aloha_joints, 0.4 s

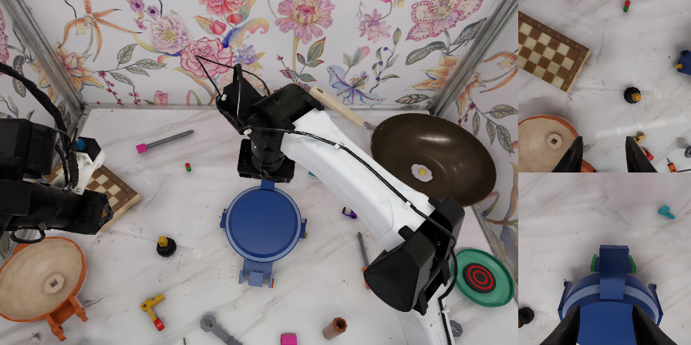R joints 41 128 134 -82 11 47, 378 -14 176, 31 0 -95, -12 -99 -4, 50. L joints -1 70 70 -66 4 8, 269 291 204, 41 -7 -91, -17 -99 0, 41. Camera 8 8 696, 58 -1 -81, 0 -100 1
[-0.010, 1.214, 1.214, -1.158, 0.063, 0.147, 0.43, 0.722, 2.236, 2.339, -1.433, 0.192, 0.815, 0.53]

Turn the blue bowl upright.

[-0.010, 1.214, 1.214, -1.157, 0.063, 0.147, 0.42, 0.718, 2.247, 2.334, -1.437, 0.212, 0.828, 0.54]
